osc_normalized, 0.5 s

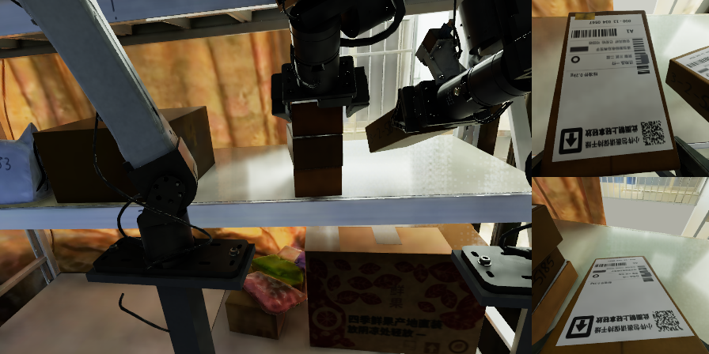R 249 -130 124, 85 31 -43, 33 -94 -2, 82. L 204 36 150, 73 1 -68, 4 -100 3, 92. Camera -312 21 236, 91 20 -35, 18 -98 -9

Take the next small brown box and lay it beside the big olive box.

[0.000, 0.000, 0.004, 0.000, 0.000, 0.000, 0.12, 0.083, 0.006, -0.004, 0.013, -0.042, -0.001, -1.00]
